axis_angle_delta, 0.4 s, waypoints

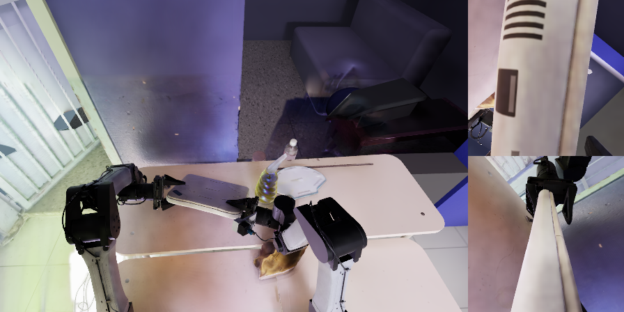R 338 -23 89, 37 93 -4, 50 -16 85, 32. L 394 139 101, 6 -99 -15, 58 -9 81, 61. Camera -92 -4 800, 68 -5 -73, -5 -100 2

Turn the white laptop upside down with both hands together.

right position: 0.1 -0.2 0.1; rotation: -0.10 -0.71 -0.69 0.7; gripper: 2.6
left position: 0.3 0.9 -0.8; rotation: 0.76 -0.64 -0.14 10.3; gripper: 3.9
